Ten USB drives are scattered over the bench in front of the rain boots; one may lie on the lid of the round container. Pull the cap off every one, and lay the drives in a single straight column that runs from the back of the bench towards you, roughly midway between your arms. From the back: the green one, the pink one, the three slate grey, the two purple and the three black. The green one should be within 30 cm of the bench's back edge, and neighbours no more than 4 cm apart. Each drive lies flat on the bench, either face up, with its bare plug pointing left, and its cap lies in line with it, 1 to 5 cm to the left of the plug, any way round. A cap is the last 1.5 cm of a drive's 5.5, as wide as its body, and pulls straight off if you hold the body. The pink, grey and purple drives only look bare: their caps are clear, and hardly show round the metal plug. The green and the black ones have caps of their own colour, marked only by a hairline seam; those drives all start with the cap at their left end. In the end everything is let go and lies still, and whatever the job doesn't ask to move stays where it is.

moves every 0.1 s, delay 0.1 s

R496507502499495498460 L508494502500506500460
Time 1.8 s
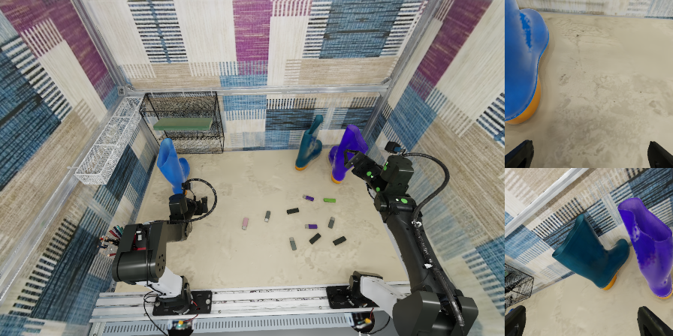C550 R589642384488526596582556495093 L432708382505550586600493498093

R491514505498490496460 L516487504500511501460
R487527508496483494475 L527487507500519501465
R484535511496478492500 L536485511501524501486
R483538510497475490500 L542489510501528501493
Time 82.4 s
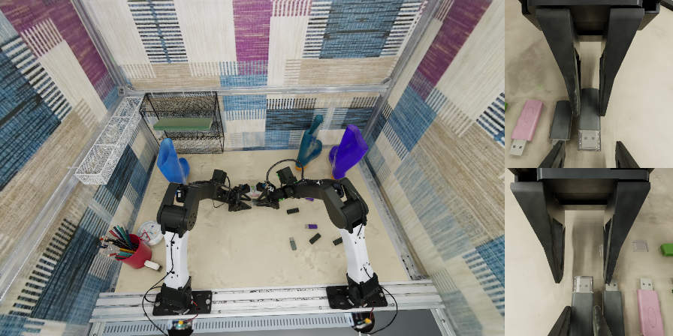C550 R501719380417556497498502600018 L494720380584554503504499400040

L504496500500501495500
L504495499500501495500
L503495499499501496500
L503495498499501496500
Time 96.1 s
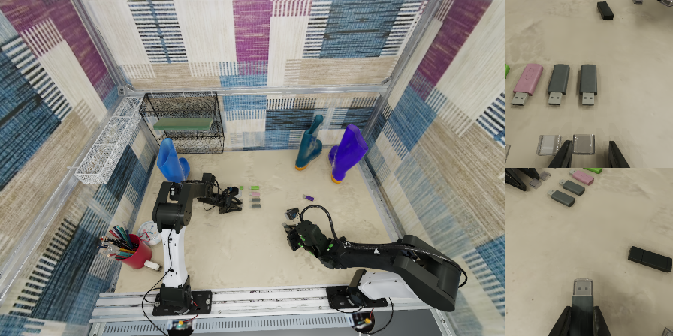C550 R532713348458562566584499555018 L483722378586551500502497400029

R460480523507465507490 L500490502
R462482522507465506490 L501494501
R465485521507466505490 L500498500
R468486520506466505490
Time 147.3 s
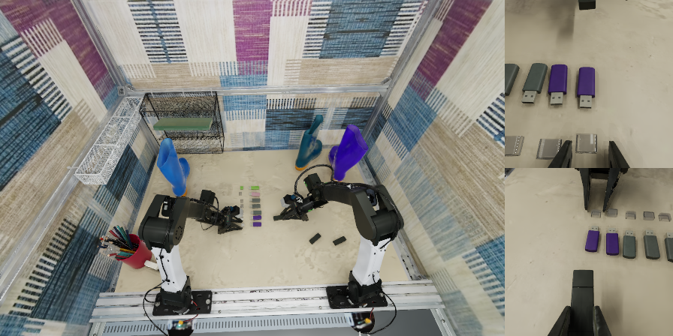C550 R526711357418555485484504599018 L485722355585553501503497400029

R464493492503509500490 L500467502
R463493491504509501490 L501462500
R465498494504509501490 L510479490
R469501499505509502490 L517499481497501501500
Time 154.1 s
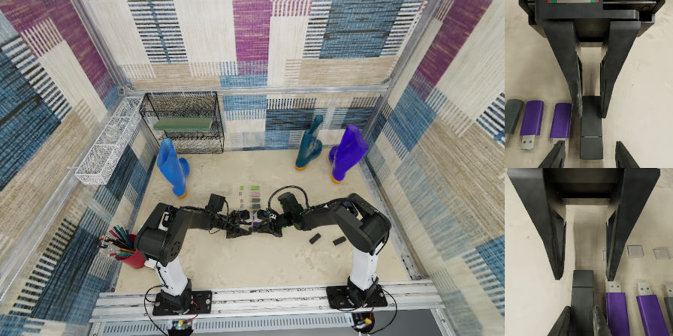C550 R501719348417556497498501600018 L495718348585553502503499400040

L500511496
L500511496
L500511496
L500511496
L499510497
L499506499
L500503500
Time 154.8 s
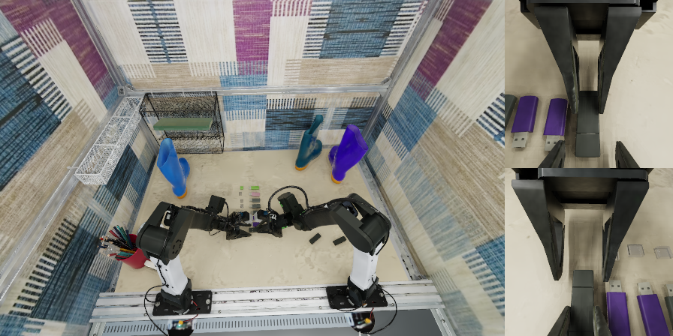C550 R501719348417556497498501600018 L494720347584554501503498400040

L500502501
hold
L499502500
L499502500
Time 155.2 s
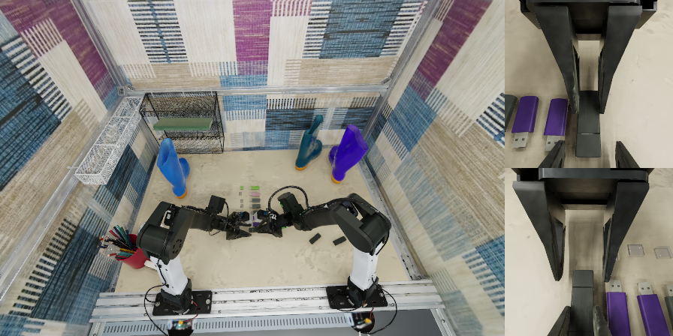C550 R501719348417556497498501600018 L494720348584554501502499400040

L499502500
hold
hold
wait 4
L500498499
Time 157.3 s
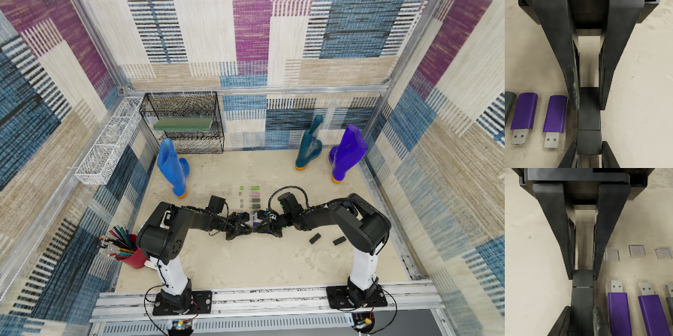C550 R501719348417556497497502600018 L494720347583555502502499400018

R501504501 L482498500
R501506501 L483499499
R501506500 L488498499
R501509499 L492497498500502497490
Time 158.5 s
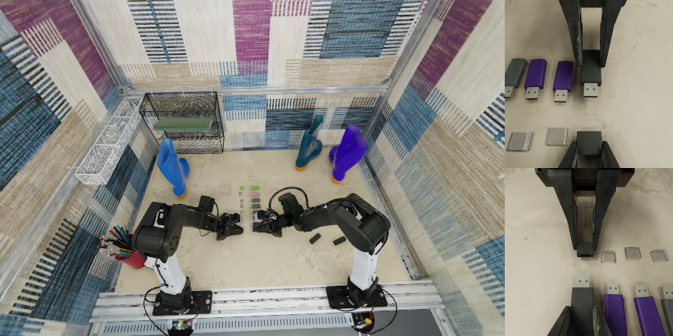C550 R501719348416554499498499600018 L484723348582557504504501400018

R502513497497500498490 L501496498498501496490
R502513497497500498490 L501496499498501496490
R502513497497500498490 L501496499498501496490
R502513497497500498490 L501496500498500496490
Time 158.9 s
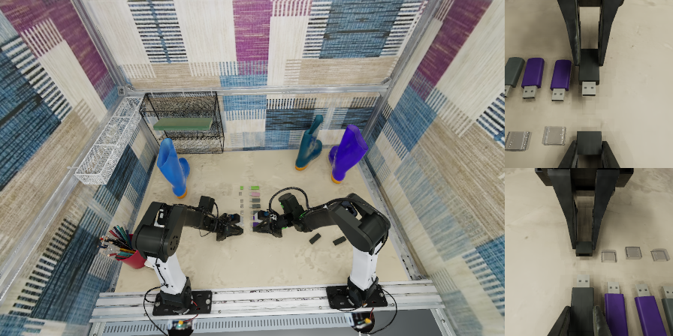C550 R501719348416554499498498600018 L484723348582558503503501400018

R503513497497500498490 L501496500498500496490
R503514497496500498490 L502496501499500496490
R503514496496500498490 L502495501499500496490
R503514496496500498490 L502496500498500496490
R502513496496499498490 L501496500498500496490
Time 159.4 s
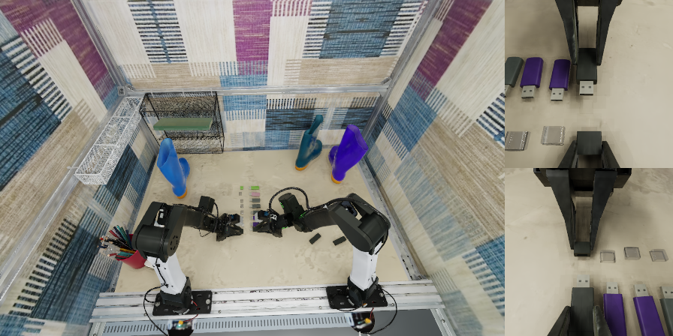C550 R501719349416554499498498600018 L484723348582558503503501400018

R502513496496499498490 L501496499498500496490
R502513496496499498490 L501496500498500496490
R502513496496500498490 L501496500498500496490
R502513496496500498490 L501496500498500496490
R502513496496500498490 L501496500498500496490
R502513496496499497490 L502496500498500496490
R502513496496499497490 L502496500499500496490
R502513496496499497490 L502496500499500497490
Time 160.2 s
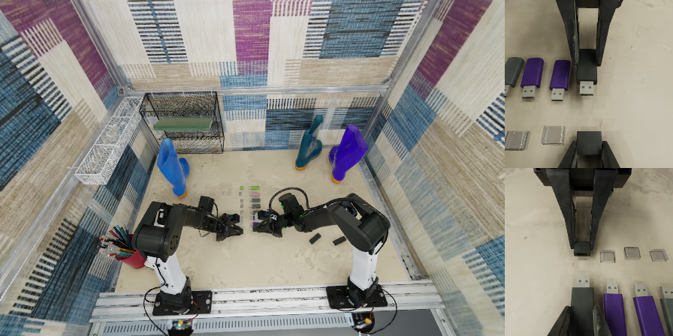C550 R501719349416554499498498600018 L484723347582557502503500400018

R502513496496500498490 L501497500499500497490
R502512497496500498490 L501497500498500497490
R502510497497500498490 L501497500498500497490
R501508498 L501497500
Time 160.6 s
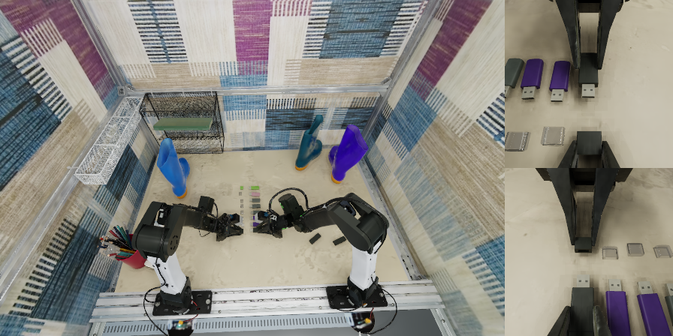C550 R502721348416555499498499600018 L484722347583556502503500400018

R501508498 L501497500
R501508498 L501497501
R501508498 L501497501
R501508498 L501498501
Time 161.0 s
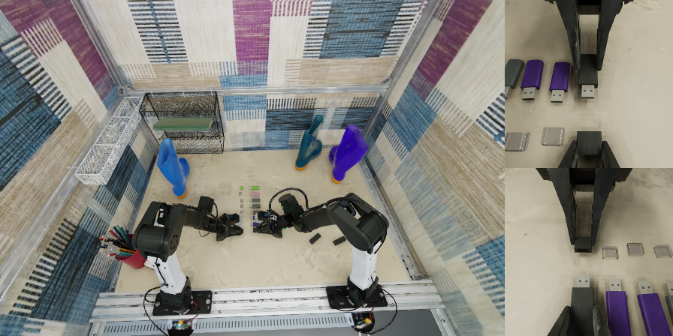C550 R502721348416555499498499600018 L484722347583556502503500400018

R501507498 L501498501
R501505499 L501498501
R501504499 L501498501
R501508499 L501500501
R501512498 L501503501
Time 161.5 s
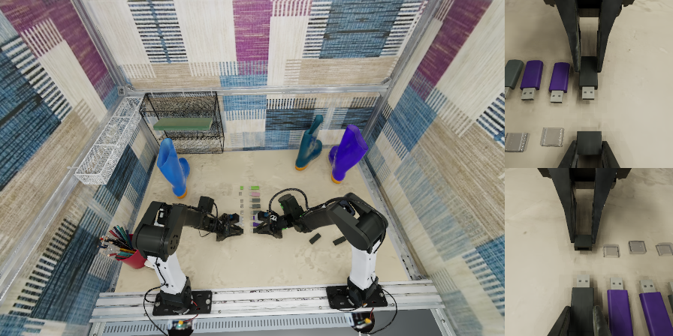C550 R502721348417555498498500600018 L484722347583555502503499400018

R501512498498500499514 L501502502500500499514
R501509499499500500512 L500501502500500499512
R500505499499500500509 L500499502501500500509
R500504499 L500500502
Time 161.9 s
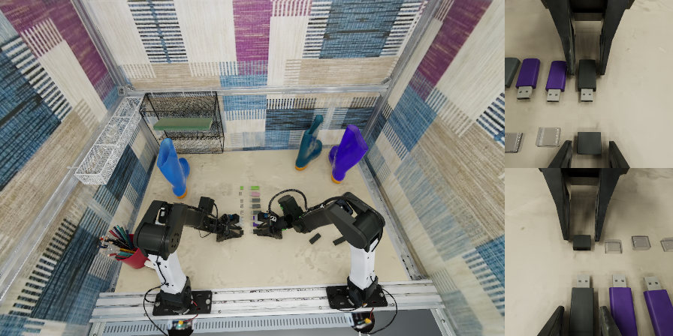C550 R502723348417555498498501600030 L484723347584555501502498400029

R501505498 L500500503
R501505498 L500499502
R501498498 L500492503
R501491498 L500486503
R506473498 L495468503
R510455499 L490451503
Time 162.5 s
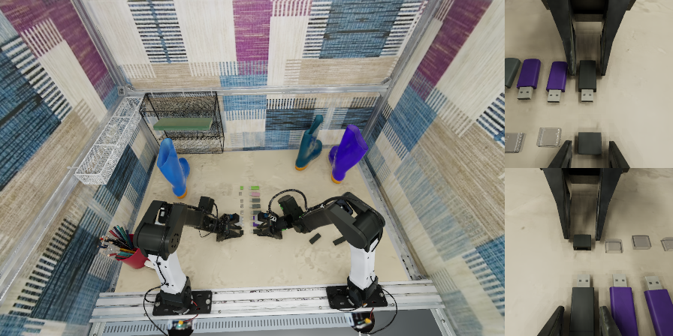C550 R502723347418556497498502600030 L484721347584555500502497400029

R522454504501505501500 L497454500502497500500
R532465506501509501500 L507467494500494500500
R539482504498512500500 L515483487496493500500
R544498500496513498511 L523494486495491501521
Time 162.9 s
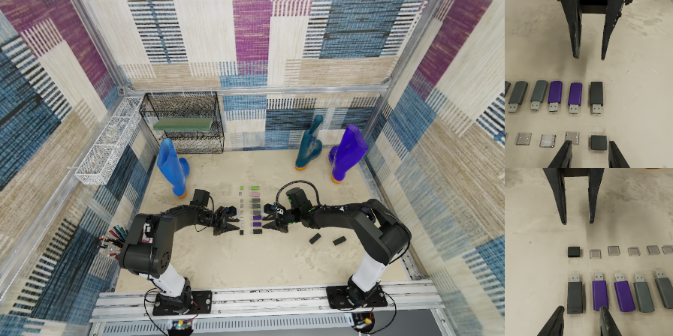C550 R509709351416554506505498600030 L483709348584554505505502400029

R544501501496514498511 L528497494498489501521
R544500505498514499506 L532497499501488501512
R533499505499511500500 L524496506503488501500
R533498506499512500500 L527493510504487501500
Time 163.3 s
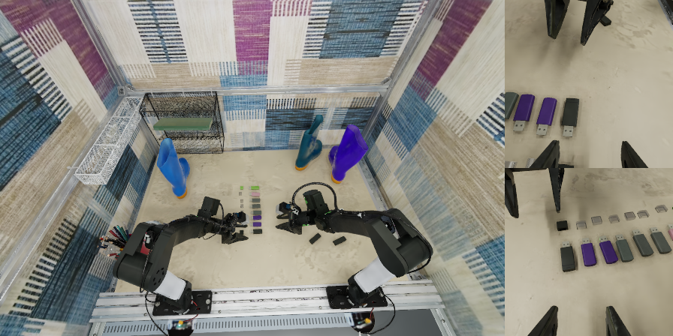C550 R523709352418555517520500598040 L492710341583555505509495401049

R535499506499512500500 L531492510505485500500
R540498506499514500500 L539492506505485500500
R543498508499515500500 L540492506505484499500
R542499506499515500500 L540490510505482499500
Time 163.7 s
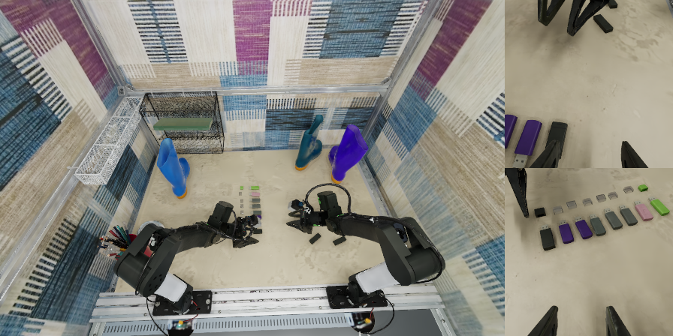C550 R536709355422556529535500594040 L503710338582557510515495401049

R541500505499514500500 L539491511505481498500
R541500504499514501500 L539493510504481499500
R541499505499514501500 L541491512504480498500
R540499504499513501500 L543487514506480497500
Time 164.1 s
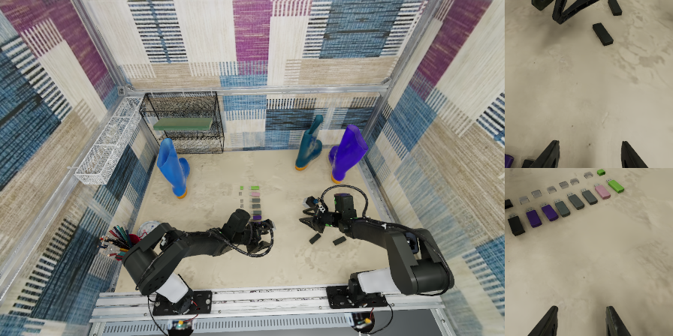C550 R551709359429556543552501585040 L515712334579559517524496403049

R539496504500512501500 L544484514506481496500
R539495503500512501500 L543485513506481495500
R538493502500512501500 L543485513506481495500
R533493501499512501500 L544485511505481495500
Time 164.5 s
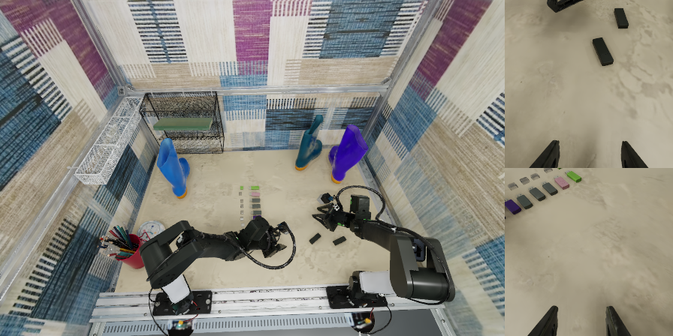C550 R566708363438556555567500574040 L528712333575560526534498406049

R529492501499512501500 L545485510505481495500
R526492502499512502500 L545484510505481495500
R519494501500509501500 L539493511504482496500
R512496501499507501500 L531501511503483497500
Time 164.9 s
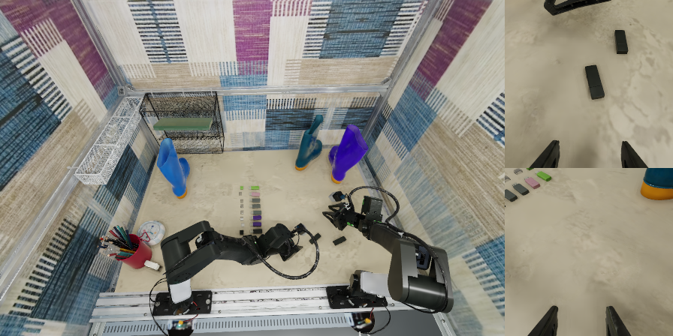C550 R576706364447556564577500564040 L543711332573559534543499410049

R505497500499505501500 L523507512503484498500
R504498500499504501500 L519505510503485497500
R504499499499504501500 L516499509503488496500
R503500499 L514496509504490496500
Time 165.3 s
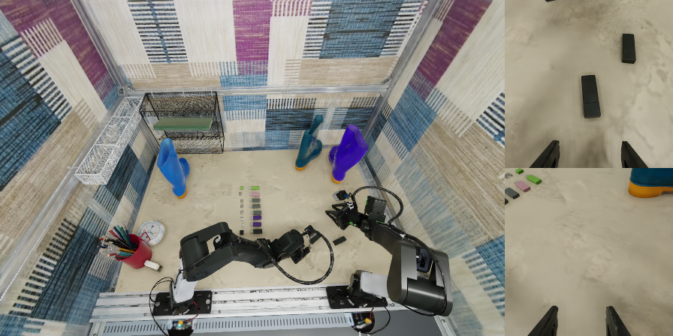C550 R578705365449555566579501561040 L551716332569560541551500414049

R502500499 L512495510504491495500
R502500499 L511496510504492496500
L511496508504493495500
L512494508504493495500
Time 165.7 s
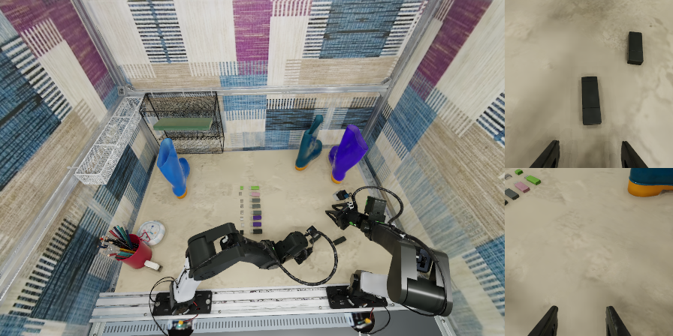C550 R578705364449555566580501560040 L553719333566561544555500416049

L512493507504494494500
L512492507504494494500
L510490507504494494500
L509488507504495494500
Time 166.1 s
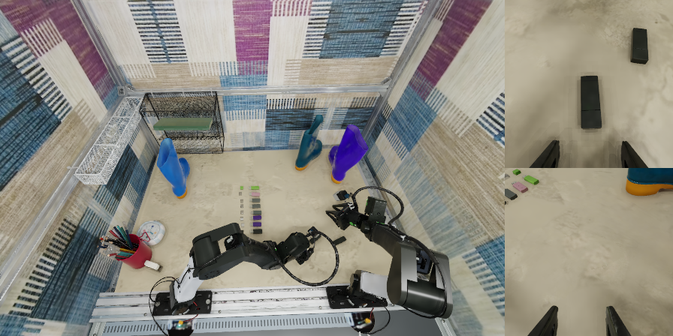C550 R579705364450555567581501559040 L554721334565561544556501417049

L508486506504495494500
L508486506504495494500
L508486506504495494500
L508486506504495494500
L508486506505495494500
L508486506505495494500
L508486506505496494500
L508487505504496495500
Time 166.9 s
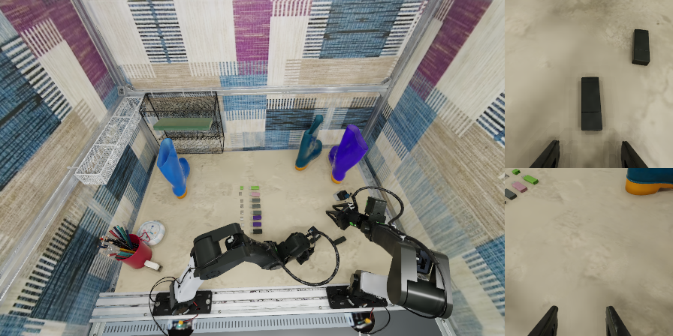C550 R579705364450555567581502559040 L554721334565561545557500418049

L507487505504496495500
L507488505504496495500
L507488505504496495500
L507488505504496495500
L507488505504496495500
L507488505504496495500
L506489505504496495500
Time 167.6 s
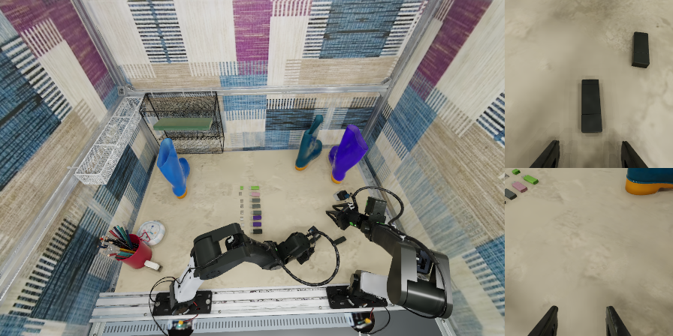C550 R579705364450555567581502559040 L555720334566560546557501418049

L504491504503497496500
L502495503501498498500
L501498502
hold
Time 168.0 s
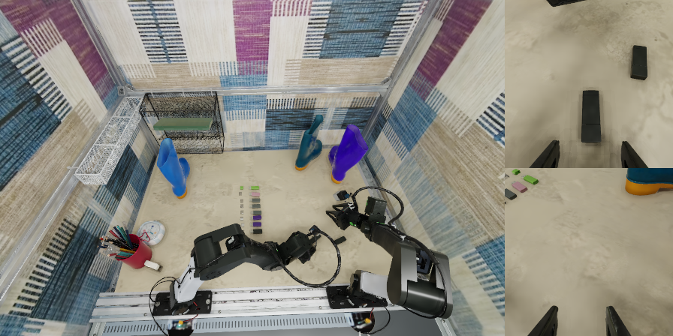C550 R579705364450555567581501559040 L556718335567556549559501419049

hold
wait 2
L502505503
L504510504
L504515505
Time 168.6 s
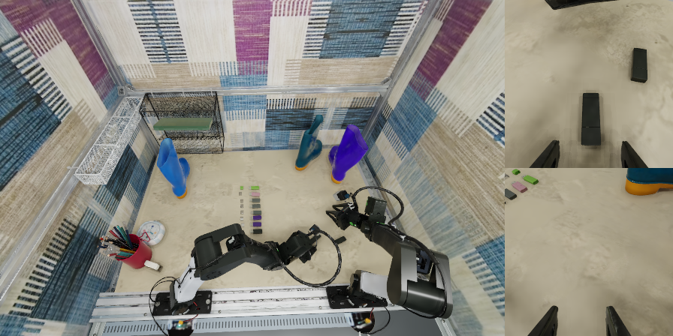C550 R579705364450555567581501559040 L557719335567556549559500419049

L503517505
L502514505
L503510505
L501509503
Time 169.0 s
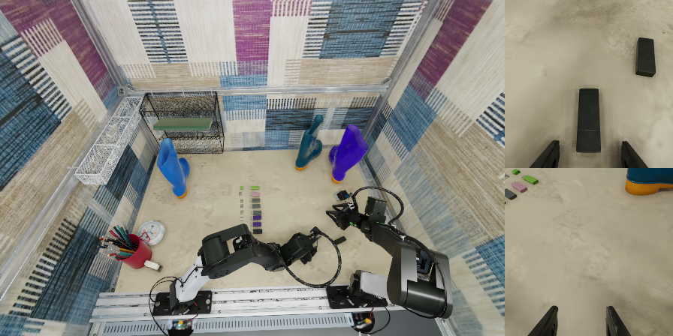C550 R579705364450555567581501559040 L559723336567555550559500420049

L498510502
L496510501500500502460
L495510500499500503460
L494511500499500503477
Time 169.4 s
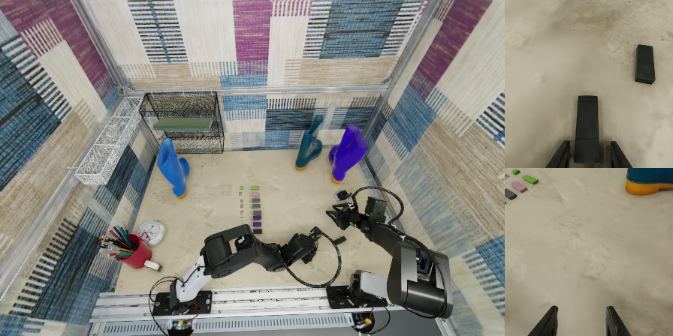C550 R579705364450555567581501559040 L559723336568553550560500420025

L494510501499500503492
L494510501499500503492
L494510500499500503492
L494495500499500503490
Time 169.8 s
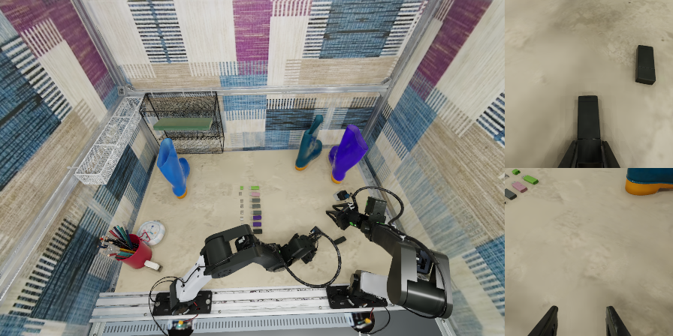C550 R579705364450555567581501559040 L560723336568553551560500420018

L494480501499500503490
L493466501499500503490
L494466501
R491501497500496500500 L486461506500503500490
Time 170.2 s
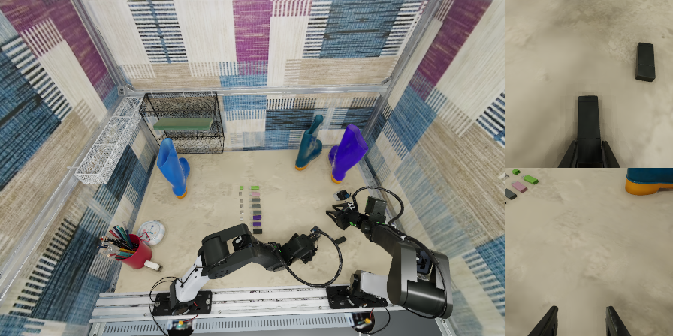C550 R579705364450555567581501559040 L558721336566556550560501420018

R482503494500492500500 L475465509500506500490
R478504492500491500500 L467471508499508502490
R470506489500488500500 L458480509500510502490
R467506487500486500500 L457489505500512502490
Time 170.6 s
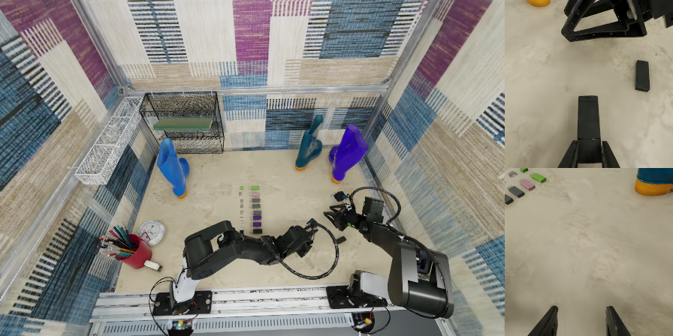C550 R575706363447556564578502563040 L552711339568555549558500419018

R464506487501485500500 L454497501500514502490
R472504490501488500500 L468495499500512500490
R472503489501488500500 L470489498501513498490
R469503488501487500500 L469485497502514496490
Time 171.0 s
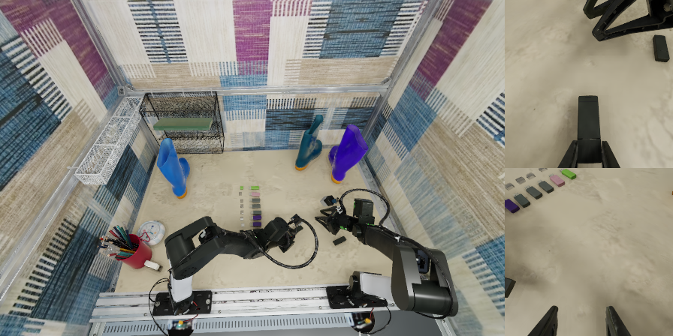C550 R566708359439556556569502572040 L538712342568559543553500415018

R465503486501485500500 L461486497502515496490
R462503485501484500500 L458487497503515496490
R461502486500484500500 L460488494503517496490
R466503487500485500500 L467489490503517496490
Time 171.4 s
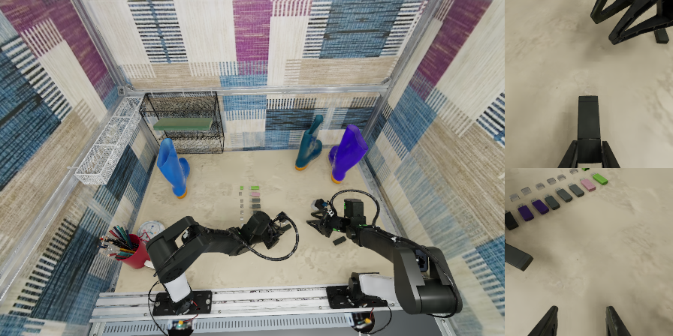C550 R553708354430555545555501584040 L523711344572559536545499411018

R465503489499485500500 L468489489502518497490
R462501491500484500500 L467491487502518497490
R464498495501486500500 L470494485501517498490
R462495498502486501500 L470497483500517499490
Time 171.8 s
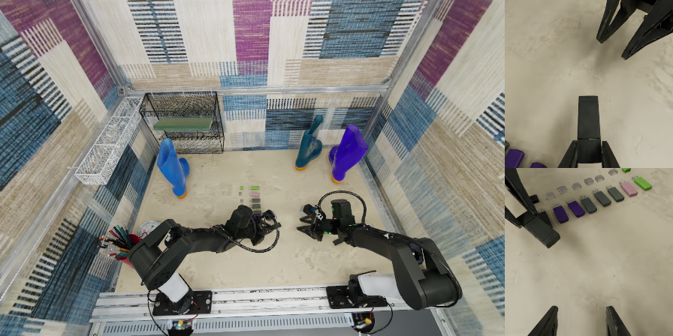C550 R543710349424557533542503591040 L514709345577556531537500407018

R460495500503486501500 L471499482499518499490
R461496499502487500500 L471499483499517499490
R459498499502487500500 L473501482499517499490
R458499499502488500500 L477503480499517499490
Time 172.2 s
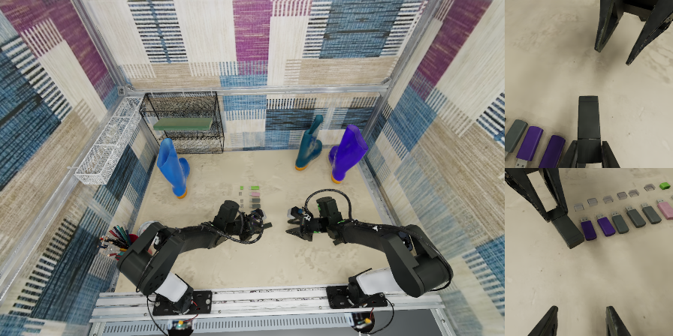C550 R531710346420556521526502596040 L505708346579556524529500404018

R455502498501488500500 L478504480499517499490
R465501499501492500500 L483502481499515498490
R467505498501493500500 L488505481498515497490
R468509497501493500500 L492507482498514497490
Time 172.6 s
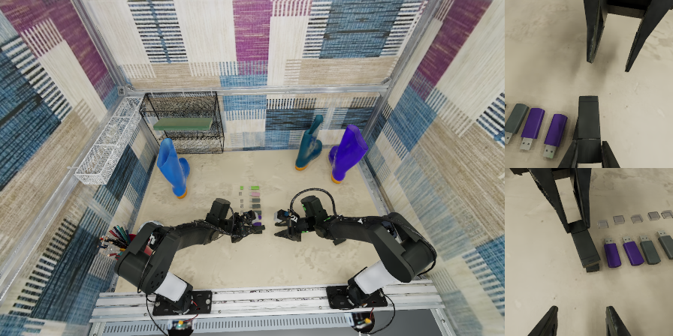C550 R519711344418556510513502599040 L498710344580557516519501402018

R467512496500492500500 L493510484498513497490
R471511497500493500500 L494508486498511497490
R475507500501495501500 L496505488499510496490
R479506501502496501500 L499503489499509496490
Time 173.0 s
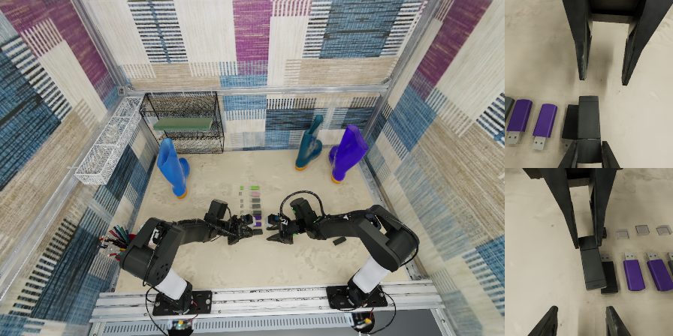C550 R511715341417556502504503600040 L496715342581558509511500401018

R483507501501497501500 L501503490499508496490
R486507502 L502502490499506496490
R487507503501499500500 L502501491499506496490
R487506502 L503500492499505495490
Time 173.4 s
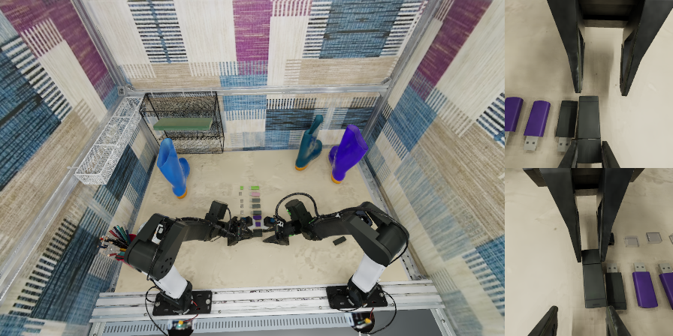C550 R507717339417556499500502600040 L495717342581558506508500400018

R487506502501498500500 L503502491499505495490
R488506502 L504501492499505495490
R489505502 L504498492500505495490
R491504502 L503496491500505495490
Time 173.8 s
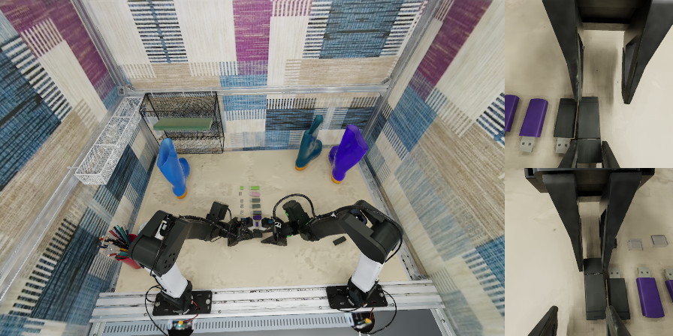C550 R505719339417556498499501600040 L496720342581558505507499400018

R493503502 L502494491500505495490
R494503502 L502495491499505495490
R495503502 L502495490499504495490
R495503502 L502495490499504495490
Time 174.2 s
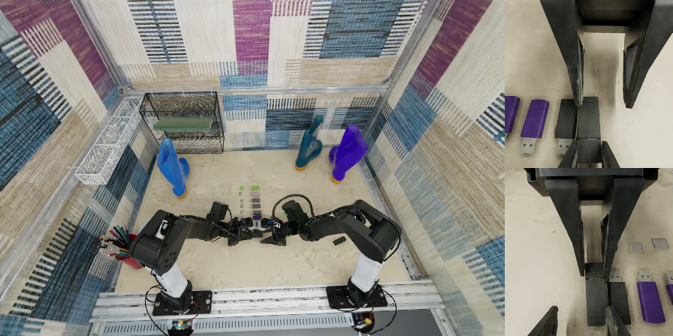C550 R504719339417555498498501600040 L496720342581558506507500400018

R495503502 L502495490499504496490
R495504501 L501495490498504496490
R495504501 L501496490498504496490
R496504500 L501496490498504496490
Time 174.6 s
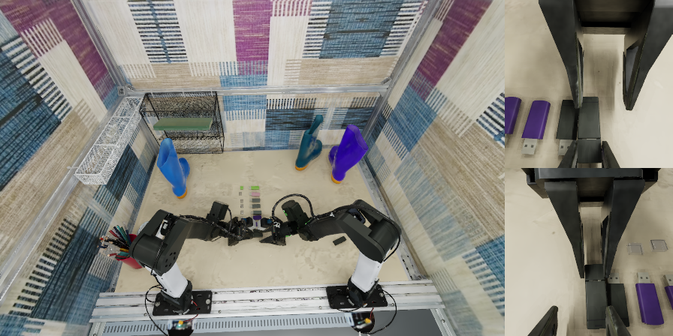C550 R504719340417555498498500600040 L496720342581558506507501400018

R497504500 L501496490498504496490
R497504500 L501495490498504496490
R497504500 L501495490498504496490
R497504500 L501496489498504496490
R498504500 L501496489498504496490
R499504500 L501496490498504496490
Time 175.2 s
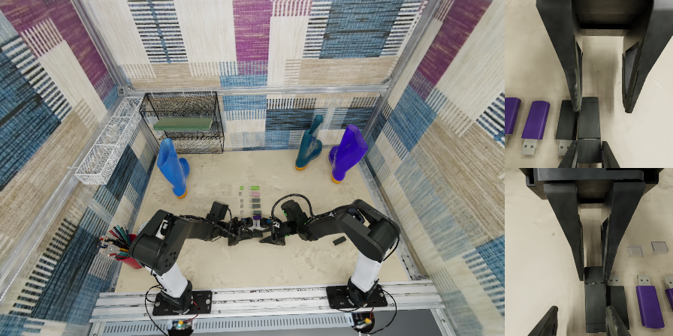C550 R503719340416555498498500600040 L496720342581558506507501400018

R500504500 L501496490498504496490
R500503499 L502496490498504496490
R500503499 L502496489498504496490
R500503499 L501496490498504496490
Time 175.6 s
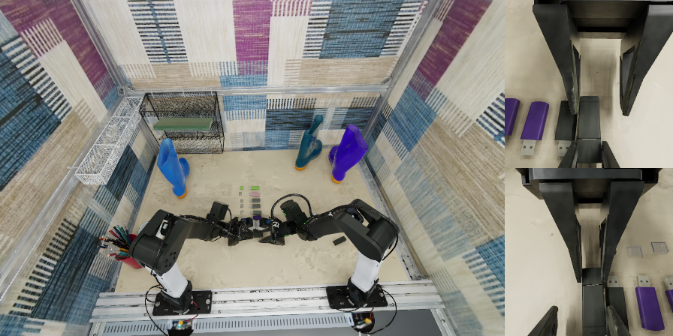C550 R503719340417555498498500600040 L496719342582557505506501400018

R500502500 L500497491498503497490
L500497491498503497490
L500497491498503497490
L500498491498503498490
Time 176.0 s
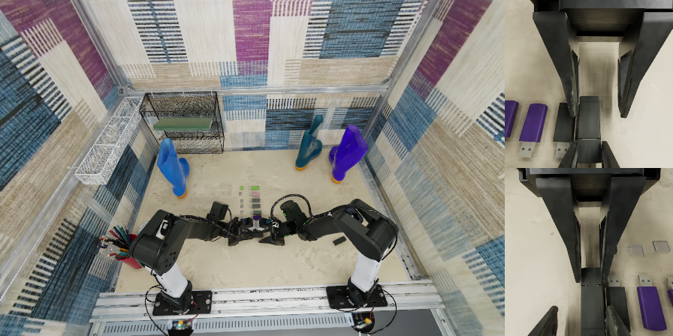C550 R503719340417555498498501600040 L496719342582557504505500400018

L500498491498503498490
L500498492498503498490
R500501502 L500498492498502498490
R500500504 L500498492498502498490
R501500503500500500469 L500498492498502498490
R501500502500500500469 L500498492498502498490
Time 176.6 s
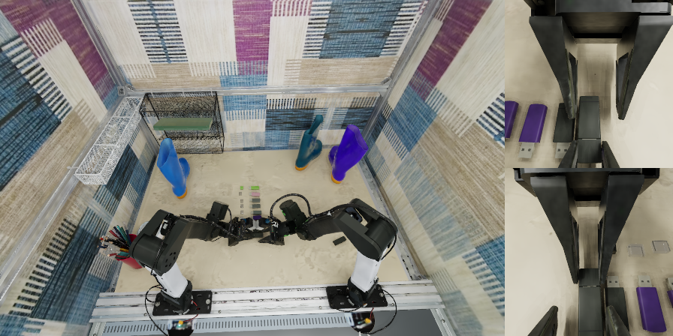C550 R503720340417556498498501600033 L496719342582557504505500400018

R501499502500500501484 L499498492498502498490
R501500499500499501492 L499498494
R501500499500499501492 L499498494
R501499499500499501492 L500498494
L496498493
L492498494
R501500499 L487499493
